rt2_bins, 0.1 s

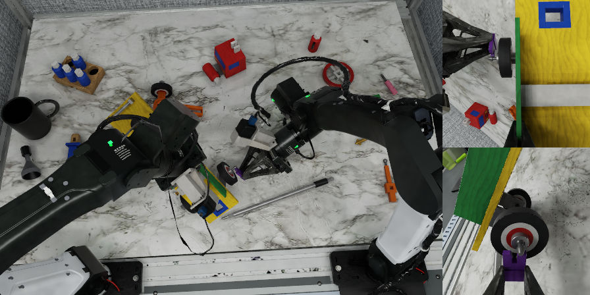R 207 -31 76, -41 77 -48, 88 20 -43, 20. L 210 75 153, 29 -36 -89, -42 79 -46, 4. Camera -24 27 790, 38 -1 -93, -5 -100 -1

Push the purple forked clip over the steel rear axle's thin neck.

0 128 129 129 128 128 128 255 128 128 128 128 128 128 255
